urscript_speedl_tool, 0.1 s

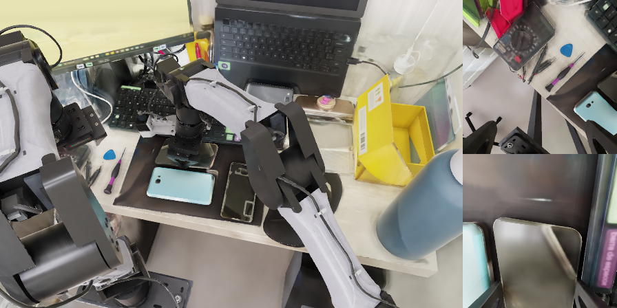R -108 698 474, -17 99 2, 15 0 99, 72. L -300 552 375, -11 98 16, 83 0 55, 92. Camera 715, 0 83 55, 100 0 0

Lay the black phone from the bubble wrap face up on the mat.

speedl(in_tool([0.000, 0.000, 0.000, 0.00, 0.00, 0.00]), a=5) # right
rq_move(103) # right
speedl(in_tool([0.000, 0.000, 0.000, 0.00, 0.00, 0.00]), a=5) # left
rq_move(0) # left
